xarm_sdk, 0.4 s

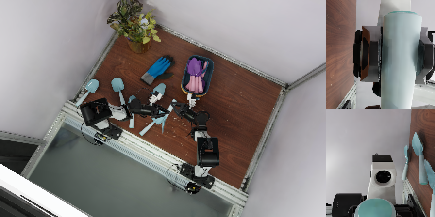R 280 1 171, 10 99 -1, -2 -1 -100, 24. L 225 8 162, 34 -94 -5, 4 -3 100, 39. Camera -36 -100 1482, 20 10 -97, 46 -89 0
right.set_servo_cartesian([280.5, 0.7, 170.8, -90.8, 0.9, -5.8])
right.set_gripper_position(221)
left.set_servo_cartesian([224.8, 8.3, 161.6, 92.6, 1.5, 20.1])
left.set_gripper_position(356)

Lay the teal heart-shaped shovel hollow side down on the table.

right.set_servo_cartesian([281.1, 0.7, 171.2, -90.8, 0.8, -5.9])
right.set_gripper_position(166)
left.set_servo_cartesian([229.8, 6.6, 169.4, 91.0, 0.8, 21.2])
left.set_gripper_position(176)
